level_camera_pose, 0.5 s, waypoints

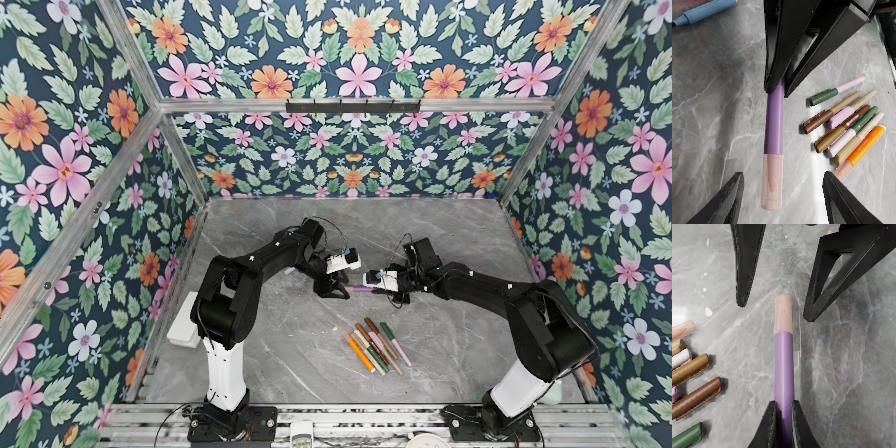R 108 817 432, -69 70 19, 1 -25 97, 14. L 19 807 432, 72 68 -17, 0 -24 -97, 56. Camera 903, -1 77 64, 100 1 0
R527704358431570519501475597014 L505702358572568483500476403056

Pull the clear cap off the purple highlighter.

R526705357430570516499477597000 L505706357570569481502472404056
